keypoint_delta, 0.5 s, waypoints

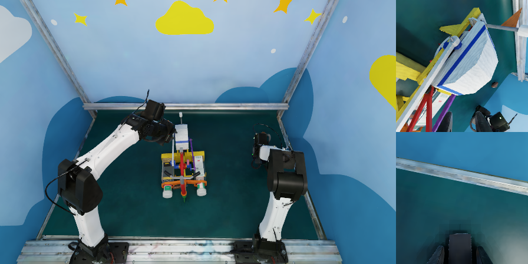R 404 857 479, 70 70 15, 21 -1 -98, 33. L -107 674 525, 43 80 43, 47 -60 65, 24. Camera 871, 0 78 63, 100 0 0

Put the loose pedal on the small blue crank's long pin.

R501500502502500479493501522 L499501499499502497504497504
